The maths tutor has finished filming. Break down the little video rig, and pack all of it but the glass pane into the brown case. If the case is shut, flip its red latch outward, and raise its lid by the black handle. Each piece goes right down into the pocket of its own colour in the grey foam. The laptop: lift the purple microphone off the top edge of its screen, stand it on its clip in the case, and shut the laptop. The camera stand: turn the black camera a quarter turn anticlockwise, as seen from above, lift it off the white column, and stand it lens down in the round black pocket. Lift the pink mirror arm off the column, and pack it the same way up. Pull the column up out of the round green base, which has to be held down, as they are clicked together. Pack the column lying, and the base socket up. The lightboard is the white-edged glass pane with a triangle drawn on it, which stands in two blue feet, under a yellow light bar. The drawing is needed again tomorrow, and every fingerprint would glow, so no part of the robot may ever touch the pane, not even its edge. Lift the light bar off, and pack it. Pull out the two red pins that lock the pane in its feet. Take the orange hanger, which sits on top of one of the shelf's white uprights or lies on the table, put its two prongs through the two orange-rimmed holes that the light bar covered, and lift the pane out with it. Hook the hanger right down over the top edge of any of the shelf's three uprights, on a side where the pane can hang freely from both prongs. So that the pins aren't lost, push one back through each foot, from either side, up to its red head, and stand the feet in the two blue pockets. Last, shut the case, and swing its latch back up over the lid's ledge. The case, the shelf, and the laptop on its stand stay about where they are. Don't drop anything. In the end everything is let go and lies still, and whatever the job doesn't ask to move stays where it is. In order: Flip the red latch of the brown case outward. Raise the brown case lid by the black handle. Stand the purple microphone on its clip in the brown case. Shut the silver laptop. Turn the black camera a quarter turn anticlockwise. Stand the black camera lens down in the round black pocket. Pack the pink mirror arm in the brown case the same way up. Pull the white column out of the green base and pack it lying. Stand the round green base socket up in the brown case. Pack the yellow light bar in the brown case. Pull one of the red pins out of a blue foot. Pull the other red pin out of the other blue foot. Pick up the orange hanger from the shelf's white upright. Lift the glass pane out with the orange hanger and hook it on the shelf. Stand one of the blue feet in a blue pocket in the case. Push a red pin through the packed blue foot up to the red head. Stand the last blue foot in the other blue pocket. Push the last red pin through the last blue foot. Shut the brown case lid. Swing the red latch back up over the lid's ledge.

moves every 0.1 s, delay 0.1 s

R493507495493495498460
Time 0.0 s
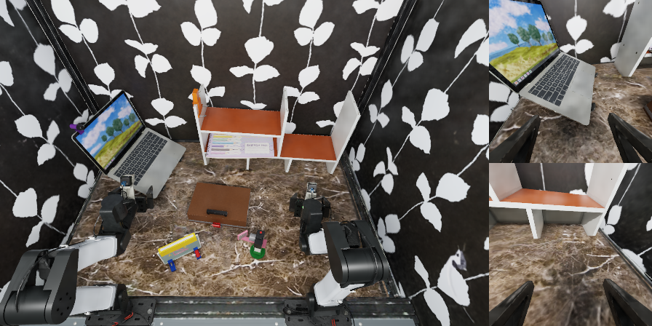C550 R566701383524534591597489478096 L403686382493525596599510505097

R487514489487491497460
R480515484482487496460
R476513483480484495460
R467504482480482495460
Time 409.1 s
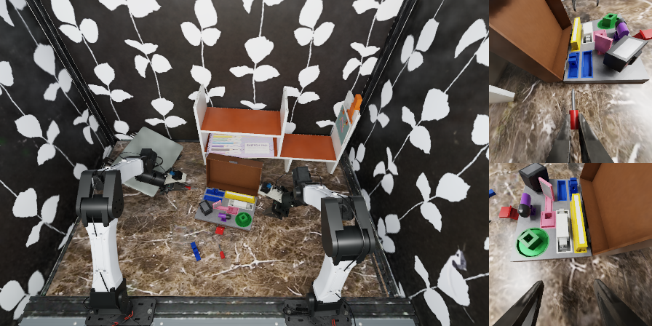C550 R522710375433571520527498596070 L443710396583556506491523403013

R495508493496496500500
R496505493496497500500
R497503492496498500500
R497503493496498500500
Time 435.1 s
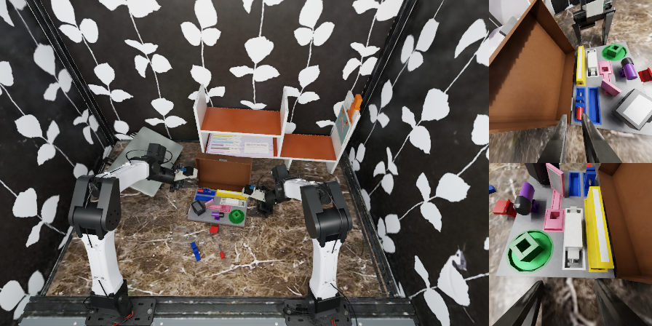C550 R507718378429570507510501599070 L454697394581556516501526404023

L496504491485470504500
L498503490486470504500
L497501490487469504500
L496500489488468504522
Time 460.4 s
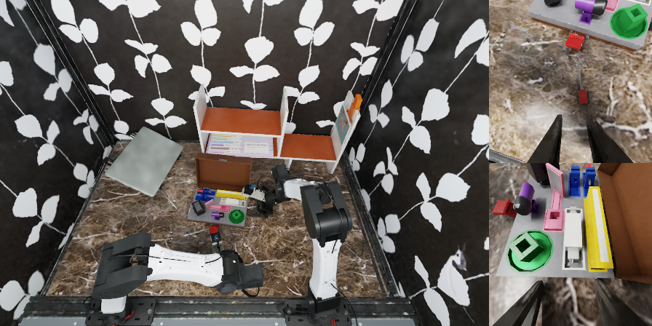C550 R507718378429570507510501599070 L481712323481582555596504528036

L506492511513494502500
L506493511512495502500
L503492512512497503500
L501491513511498503500
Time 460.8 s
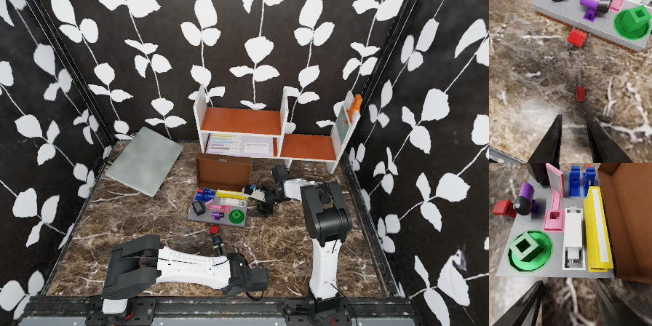C550 R507718378429570507510501599070 L483713322478581555594502535036

L501490513511500504500
L500490514511501504500
L501490514511501504500
L500490514511501504500
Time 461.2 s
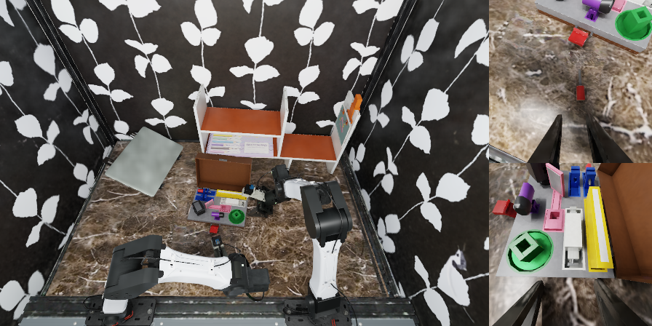C550 R507718378429570507510501599070 L483713322477581555593501537036

L500490514511501504500
L500491513510502504500
L500492511508502503500
L500493508506501502500
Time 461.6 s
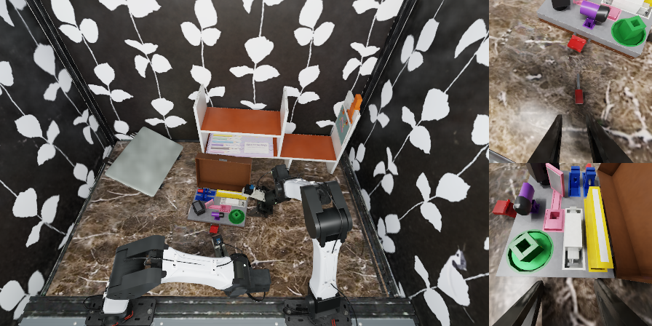C550 R507718378429570507510501599070 L483712323476577559593502537036

L500495506504501501500
L500497503
hold
hold
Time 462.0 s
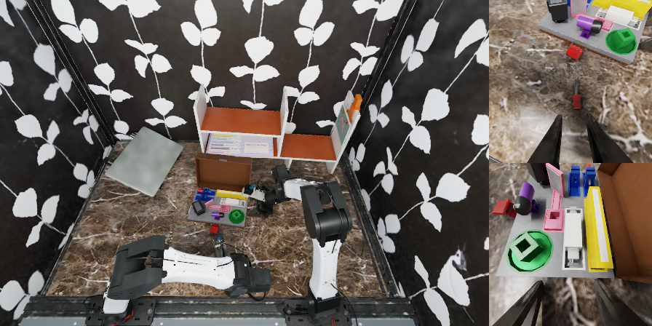C550 R507718378429570507510501599070 L483710325475574562593501536036

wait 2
L501507504
L503512508499499500500
L503513509
L502514510
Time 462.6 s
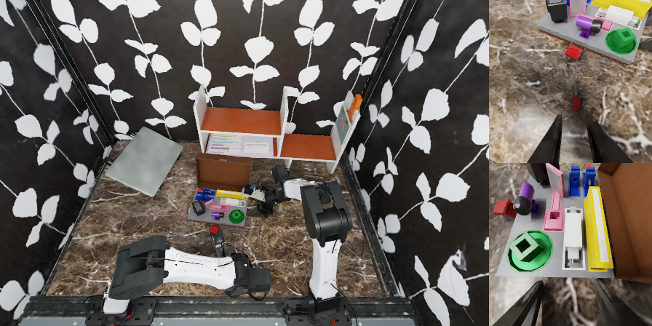C550 R507718378429570507510501599070 L483711326475574563593502536036

L502511510
L501510509
L499512508
L498511507
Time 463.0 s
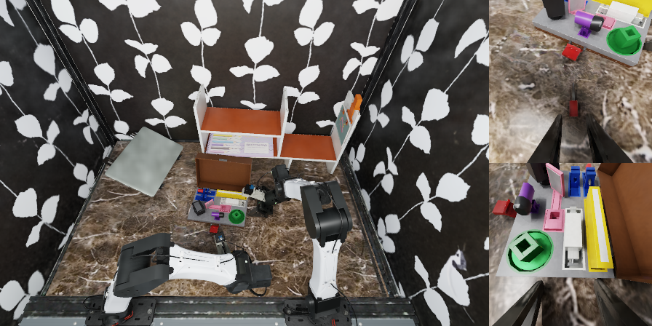C550 R507718378429570507510501599070 L483714328475574562593501537036

L498512507
L497511508
L497510507
L498508505
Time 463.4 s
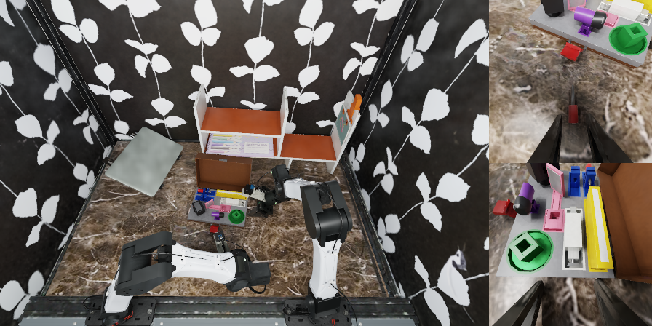C550 R507718378429570507510501599070 L483716330475574562593501537036

L499506503
L499506502
L498505502
L498505502
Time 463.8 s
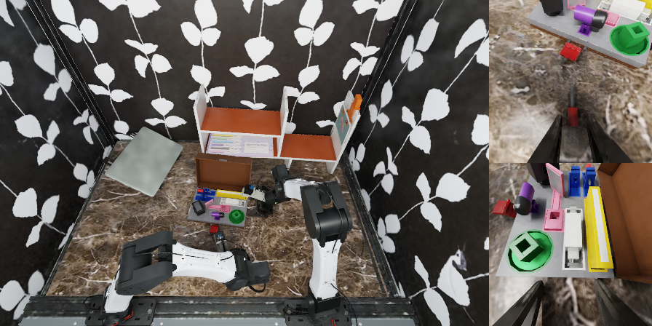C550 R507718378429570507510501599070 L483717330475574562593501536036

L498504502
L499503502
hold
hold
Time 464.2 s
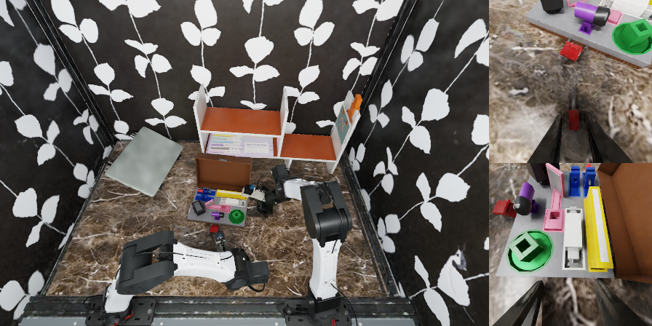C550 R507718378429570507510501599070 L483718331475574562593501536036

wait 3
L498498501
L497497503
L497497503
L497497502
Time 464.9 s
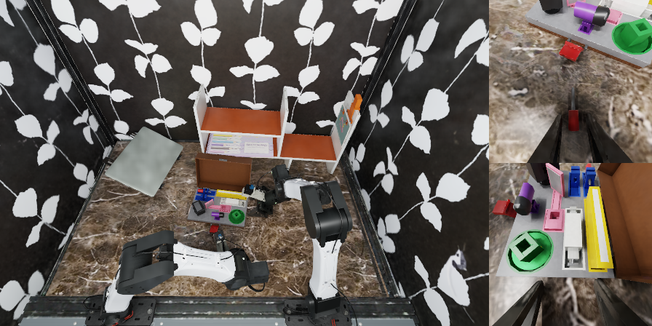C550 R507718378429570507510501599070 L483718331475574562593501536036

L497497502
L497497502
L497497502
L497497502
L498497502
L498497502
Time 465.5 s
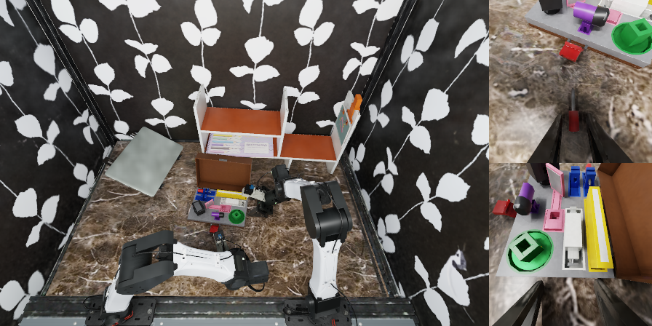C550 R507718378429570507510501599070 L482718331475574562593501536036

L499497501
L500497500
L501497499
L501497499
L501497499
L501497499
L501497499
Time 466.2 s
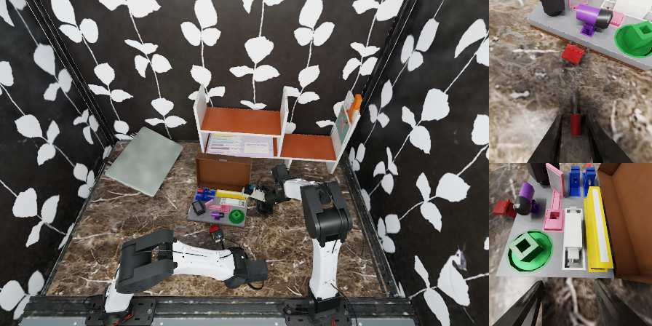C550 R507718378429570507510501599070 L482718332474574562593502536036

L501498499
L501499499
hold
hold
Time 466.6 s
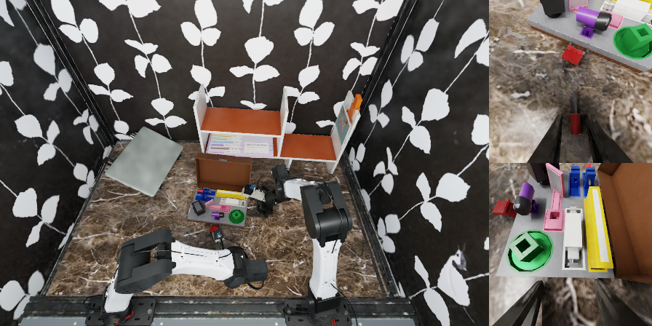C550 R507718378429570507510501599070 L482717332475574562593501536036

hold
L502501499501501500500
L503502498502502500500
L503502498
L503503498
L503503499
L503503500
L503503500
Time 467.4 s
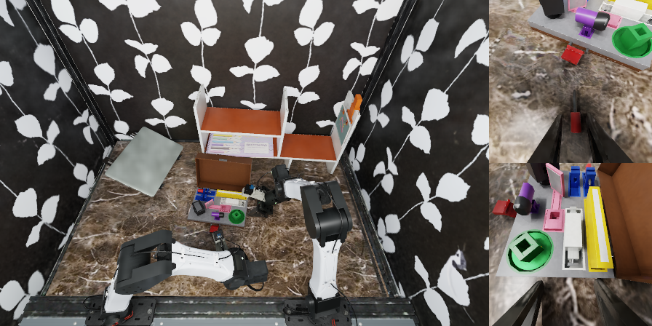C550 R507718378429570507510501599070 L482717331475574563594501535036

L503503500
L502503500
L501503500
L501503500
hold
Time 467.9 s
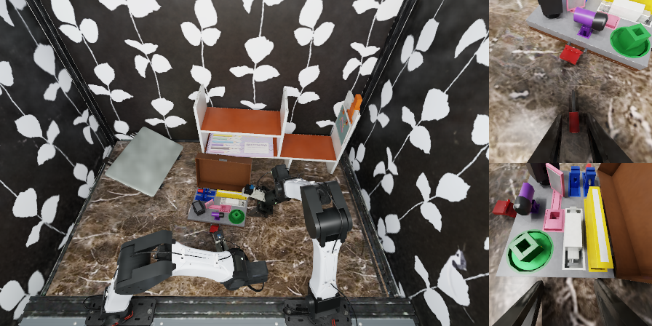C550 R507718378429570507510501599070 L482717331476573564594500535036

hold
hold
hold
hold
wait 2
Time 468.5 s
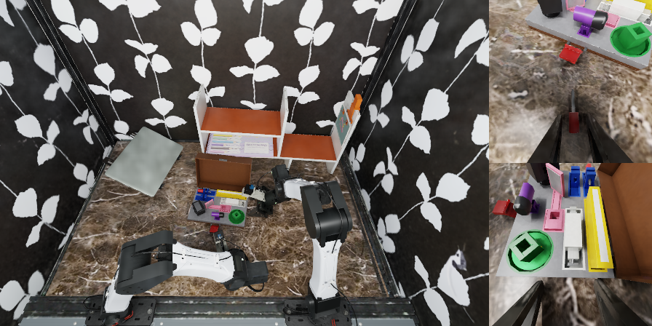C550 R507718378429570507510501599070 L482718331476573564594500535036

hold
hold
L500499500500500500465
L500499500500500500465
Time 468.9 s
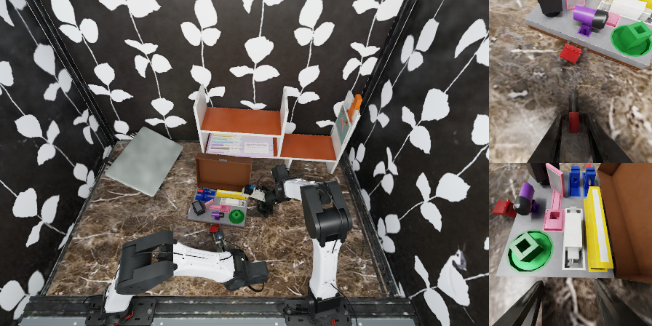C550 R507718378429570507510501599070 L482718331476573564594501535030

L500499500500500500478
L500499500500500500489
L500499500500500500489
L500499500500500500489
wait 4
L505488502500507500490
L509477504500513499490
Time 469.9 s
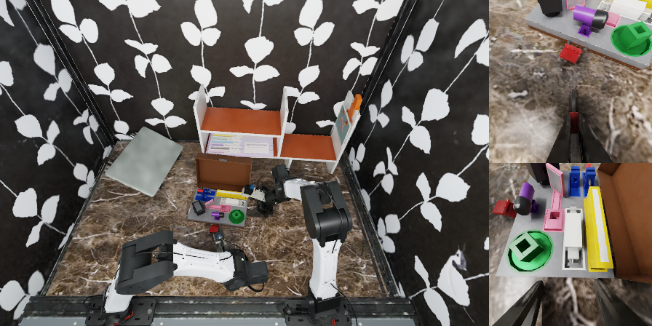C550 R507718378429570507510501599070 L482718331476573564594501534012

L501470505500520498490
L491467506501524497490
L483470508501527498490
L484475511502528498490
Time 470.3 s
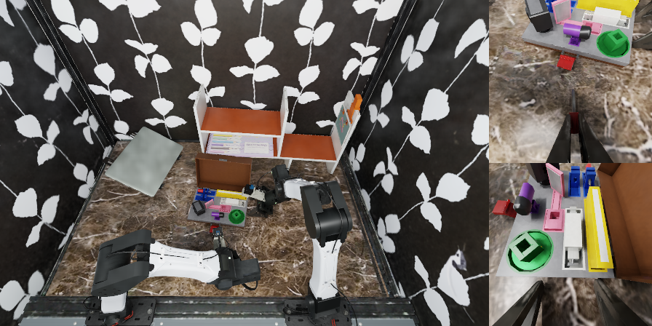C550 R507718378429570507510501599070 L480710331488574566599502516012

L487478514501528498490
L490480514500529497490
L493481515499531495490
L495483515499532495490
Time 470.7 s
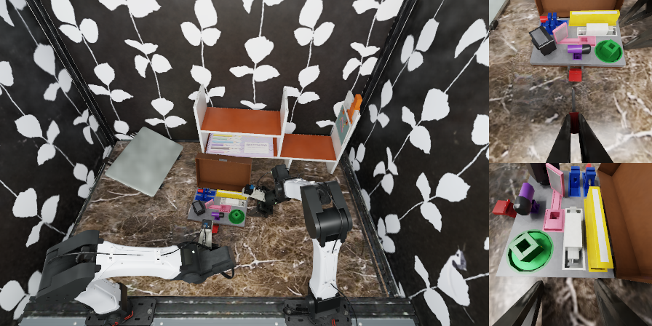C550 R507718378429570507510501599070 L470704335503574567600504491012

L498483516500533494490
L501483517501534493490
L501483519502535492490
L502481521503535491490
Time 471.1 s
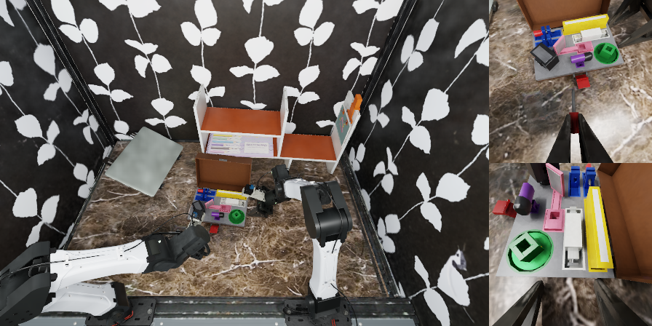C550 R507718378429570507510501599070 L461700342522576562594501465012

L503481523504536491490
L504480524505536490490
L505482525506536490490
L505482525507536490490
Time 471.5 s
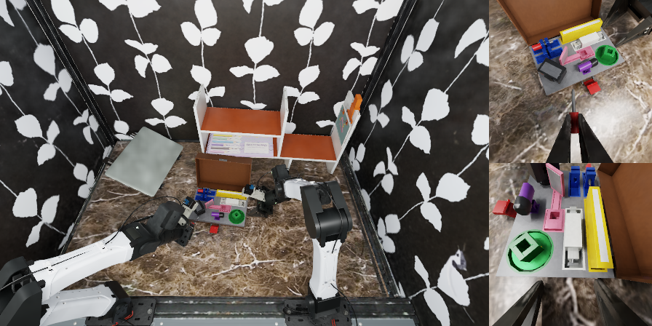C550 R507718378429570507510501599070 L455699350535576554585498447012

L507481528508536489490
L508477532509536489490
L508478532510535488490
L506481530510534489490
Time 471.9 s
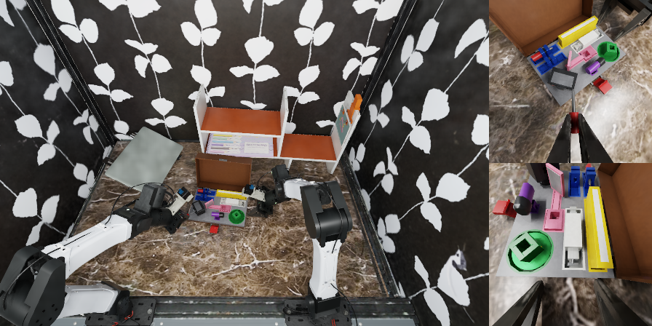C550 R507718378429570507510501599070 L450699360550576542570494429012

L505487526508534489490
L504490525508533490490
L505493523507533489490
L504496521507532489490
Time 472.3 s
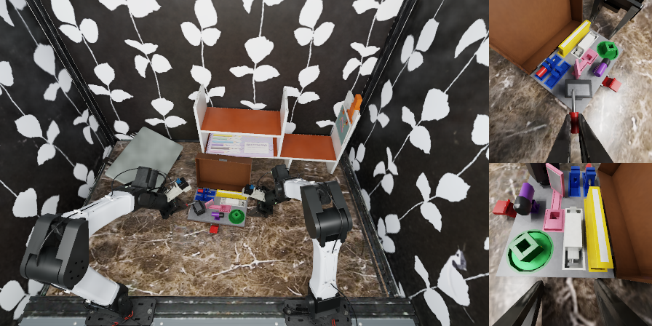C550 R507718378429570507510501599070 L447701370562574528549492413012

L504499519506531489490
L503502517506531489490
L504506514505530488490
L504507511505528488490
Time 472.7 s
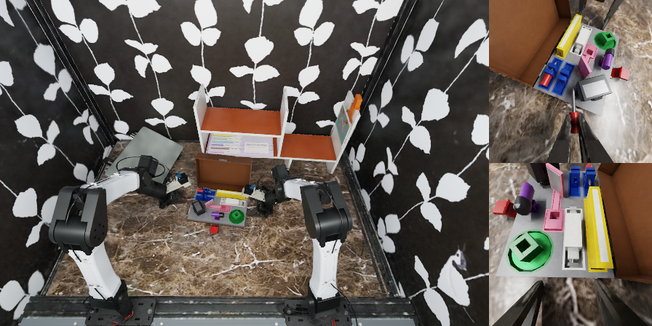C550 R507718378429570507510501599070 L445705379569572510523492403012

L506502503503521489490
L507498502503514489490
L507495505503509489490
L507495510503506489490
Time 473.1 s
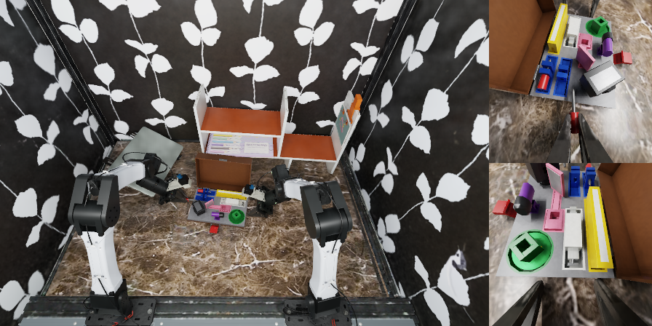C550 R507718378429570507510501599070 L444711382571570497503493400012

L506496511502504490490
L505496510502503490490
L505495509502502490490
L505495510501502490490
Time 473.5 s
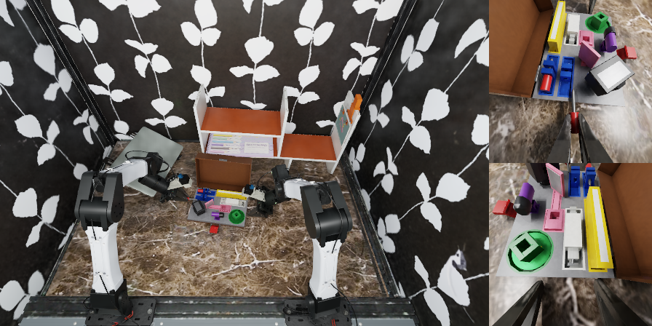C550 R507718378429570507510501599070 L444713385572570494497494400012

L506495510501502490490
L506494509501501491490
L505493505501500491490
L505493503501500492490
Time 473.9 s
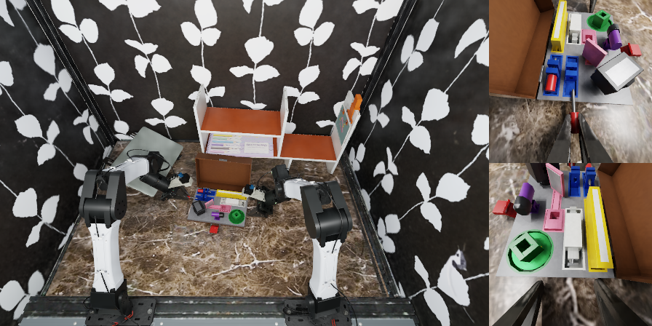C550 R507718378429570507510501599070 L444714387572569493494495400012

L505493503500499492490
L505493503500499492490
L505493504500499492490
L504493503500499492490
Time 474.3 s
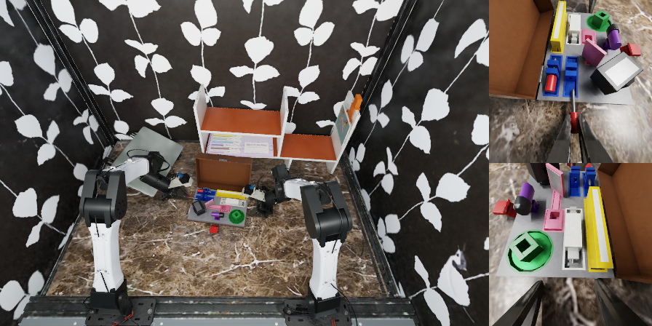C550 R507718378429570507510501599070 L444714387573568492494495400012

L504493503500499493490
L504494501500500495490
L503496501
L502498500
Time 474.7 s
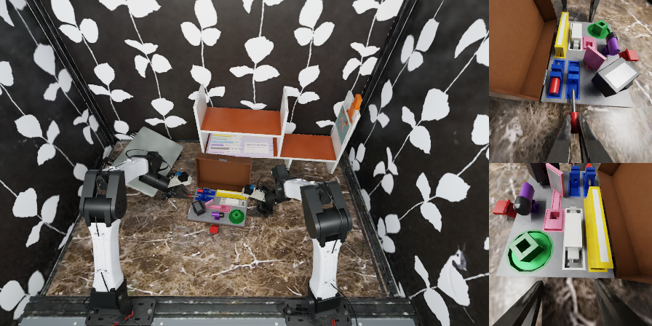C550 R507718378429570507510501599070 L445712388577564493495495400012

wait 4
L501501500
L503502500
L505502500501501501490
L505502501
L505502501
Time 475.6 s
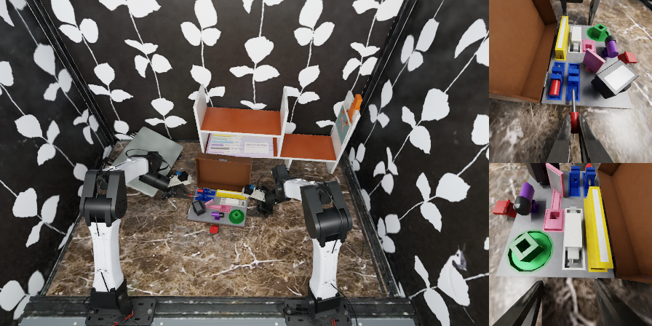C550 R507718378429570507510501599070 L446712388578563493494495400012

L504502501
L502502501
L501502501
L501502501
L501502501
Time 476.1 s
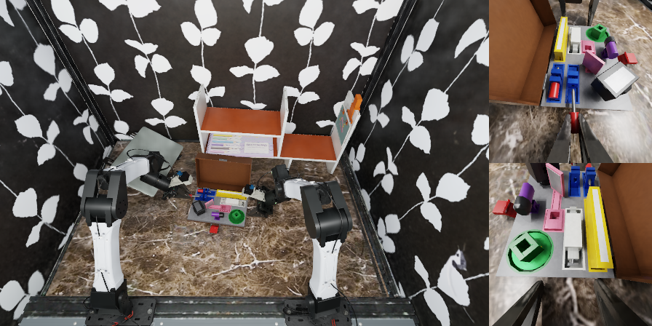C550 R507718378429570507510501599070 L447712388577563492494496400013

L501502501
L501502500
L500502499
L499502499
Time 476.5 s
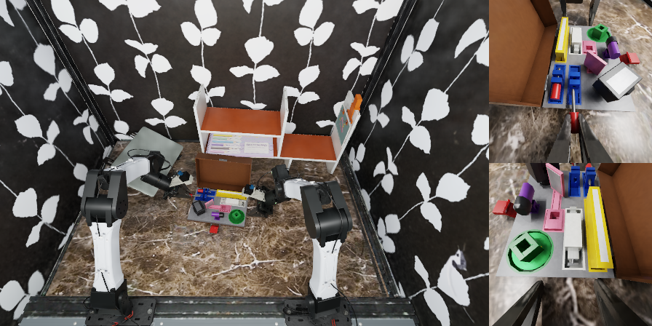C550 R507718378429570507510501599070 L447712388577563493494497400013

L499502498
L499502498
L499501499
hold
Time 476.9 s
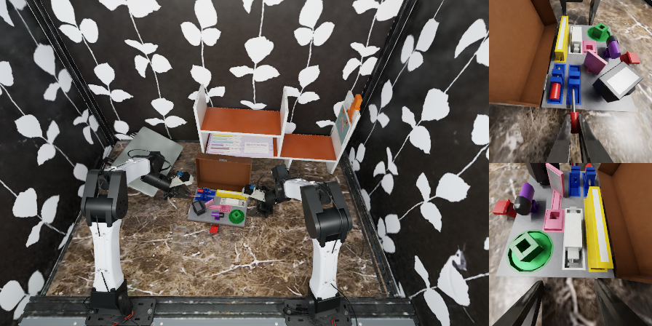C550 R507718378429570507510501599070 L447712388577563493494496400013

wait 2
L501498499
L503497499500501500490
L503497499
L502497499
L501497500
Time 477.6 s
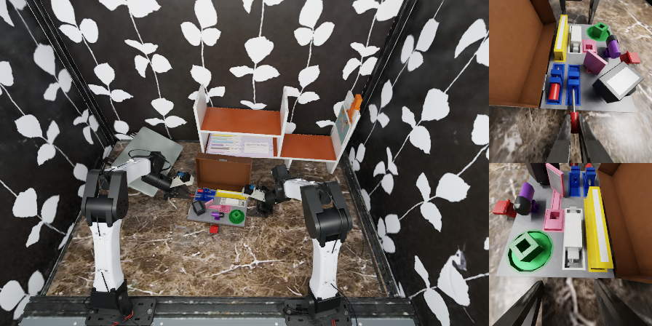C550 R507718378429570507510501599070 L447713388577564492493496400013

L500497500
L500497500
L500497500
L500497500
L500497501
L500497501
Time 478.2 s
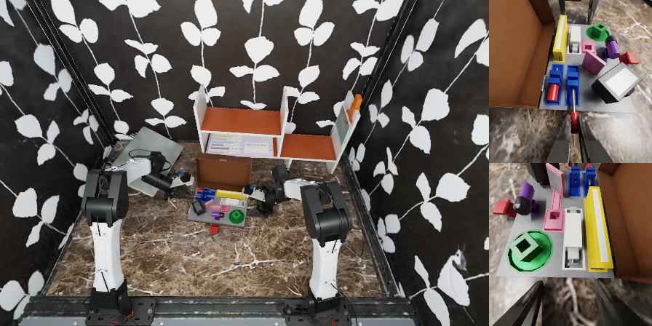C550 R507718378429570507510501599070 L448713387577564492493495400013

L500497502
L500497502
L500498502
hold
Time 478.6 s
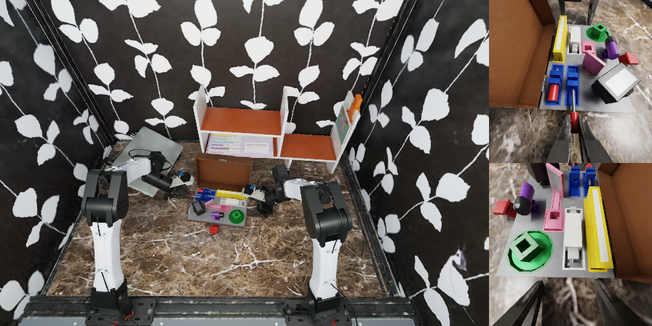C550 R507718378429570507510501599070 L448712387577563492493495400013

hold
L501499501
L503498501501501500490
L504498501
L505499501501502500490
L505500499
L504501499
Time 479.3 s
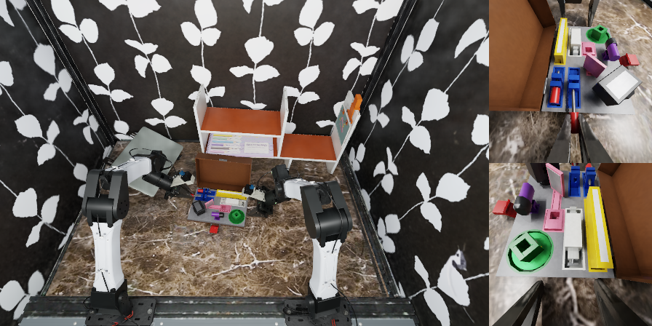C550 R507718378429570507510501599070 L448711388577564492492497400013

L503502498
L503502498
L503502498
L503502498
L503502498
L502502499
L501502499
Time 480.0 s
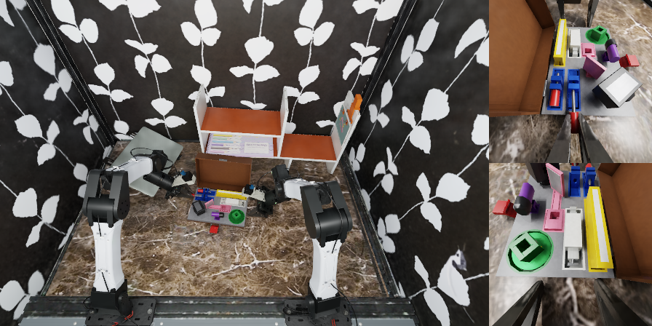C550 R507718378429570507510501599070 L449711388576564491491497400013

L499502500
L499502500
L499502500
L499502500
L499502500
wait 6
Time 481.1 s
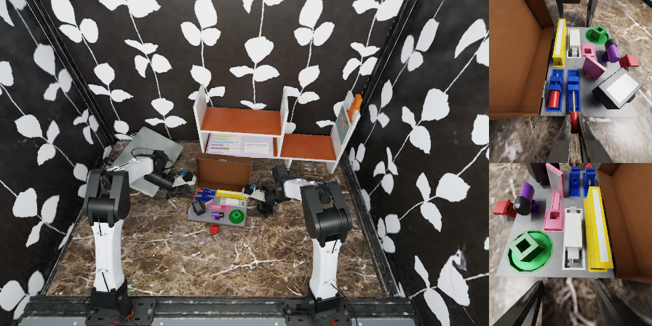C550 R507718378429570507510501599070 L450712387576564491491496400013

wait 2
L504500500501502499490
L508500500
L511500500501503499490
L514499501502504499490
L513499501502504500490
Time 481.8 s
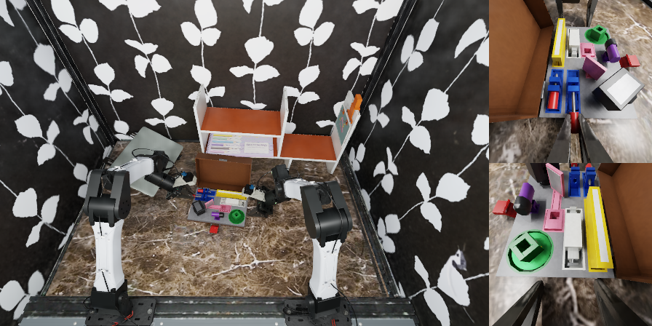C550 R507718378429570507510501599070 L451712387577563490490497401013

L511499501502503500490
L509499501502503500490
L508499502502503500490
L510499502502503500490
